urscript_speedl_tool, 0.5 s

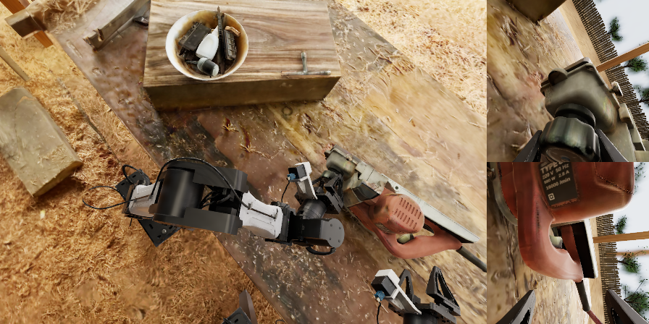R 408 623 -63, 41 32 85, 37 -91 16, 69. L 243 667 162, 58 26 77, 56 -81 -15, 53. Camera 748, 2 95 30, 100 -2 0

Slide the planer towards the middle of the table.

speedl(in_tool([-0.003, -0.043, 0.060, -0.13, 0.19, -0.38]), a=5) # right
rq_move(65) # right
speedl(in_tool([0.000, 0.000, -0.001, 0.00, 0.00, 0.00]), a=5) # left
rq_move(142) # left
